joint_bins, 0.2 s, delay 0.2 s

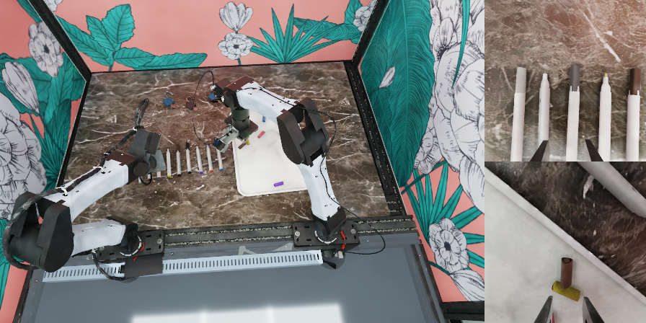R joints 37 126 104 -69 1 -96, 341 -61 52, -1 -1 -100, 75 66 -2, 25. L joints -27 68 32 -26 -18 -31, 263 247 60, 52 12 -84, 21 -98 -1, 29. Camera -193 -45 888, 47 -1 -88, -6 -100 -2

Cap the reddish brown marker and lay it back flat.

128 128 128 128 128 128 73 133 126 126 128 130 132 84
